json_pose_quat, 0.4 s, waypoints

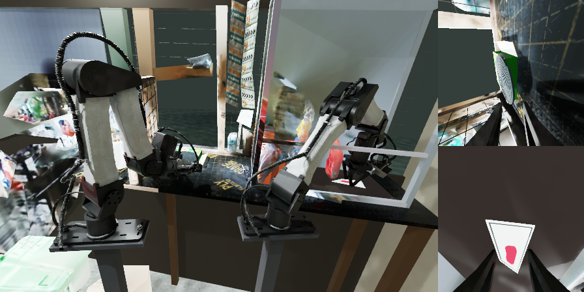R 206 -614 13, 1 4 -100, -95 32 0, 48. L 301 70 43, 89 -21 -42, -40 11 -91, 33. Camera -415 -2 407, 92 -12 -37, -11 -99 5
{"right": {"position": [0.206, -0.614, 0.013], "rotation": [0.016, -0.583, 0.812, 0.012], "gripper": 0.048}, "left": {"position": [0.301, 0.070, 0.043], "rotation": [0.340, -0.517, 0.664, -0.420], "gripper": 0.033}}

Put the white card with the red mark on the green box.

{"right": {"position": [0.207, -0.612, 0.012], "rotation": [0.022, -0.584, 0.811, 0.008], "gripper": 0.039}, "left": {"position": [0.301, 0.070, 0.044], "rotation": [0.341, -0.516, 0.664, -0.421]}}
